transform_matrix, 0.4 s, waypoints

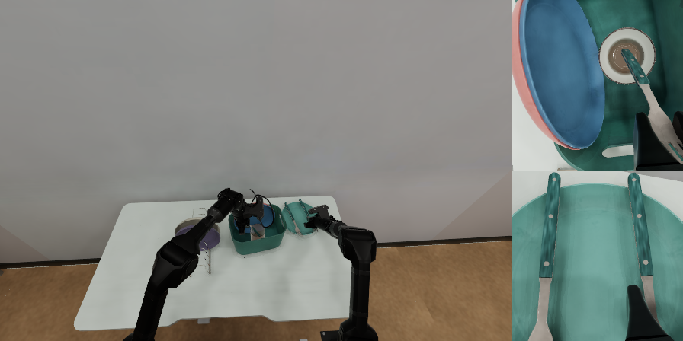R 543 -332 51, 69 14 -71, 24 -97 4, 34. L 433 -2 207, 15 -25 -96, -99 2 -15, 22. Camera -90 2 1056, 70 -5 -72, -5 -100 2
right matrix: 0.686 0.235 0.689 0.543 0.194 -0.971 0.139 -0.332 0.701 0.039 -0.712 0.051; gripper: 0.034
left matrix: -0.055 -0.988 0.145 0.433 -0.969 0.018 -0.245 -0.002 0.240 -0.154 -0.958 0.207; gripper: 0.022

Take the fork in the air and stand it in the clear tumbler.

right matrix: 0.683 0.239 0.690 0.549 0.192 -0.970 0.146 -0.328 0.704 0.033 -0.709 0.033
left matrix: -0.065 -0.990 0.127 0.440 -0.971 0.034 -0.235 -0.008 0.229 -0.139 -0.964 0.179; gripper: 0.036
